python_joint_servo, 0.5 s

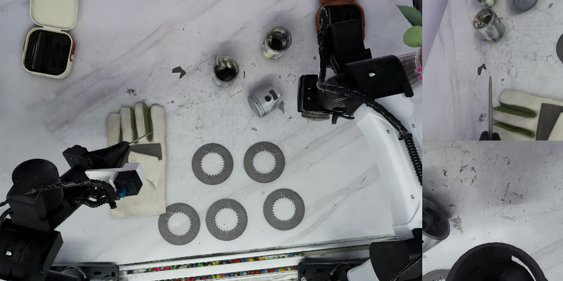R joints 12 116 103 -73 2 15, 394 -222 113, 5 -1 -100, -6 -100 1, 57. L joints -13 60 40 -18 24 58, 294 161 178, 59 -57 -57, -80 -31 -52, 2. Camera 274 12 865, 5 -2 -100, -1 -100 2
right.servo_j([0.214, 2.021, 1.793, -1.280, 0.029, 0.267])
right.gripper.move(0.057)
left.servo_j([-0.227, 1.056, 0.700, -0.316, 0.420, 1.014])
left.gripper.move(0.002)

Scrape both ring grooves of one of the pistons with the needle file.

right.servo_j([0.127, 2.261, 1.898, -1.408, -0.058, 0.301])
right.gripper.move(0.017)
left.servo_j([-0.224, 1.035, 0.733, -0.343, 0.410, 0.993])
left.gripper.move(0.000)
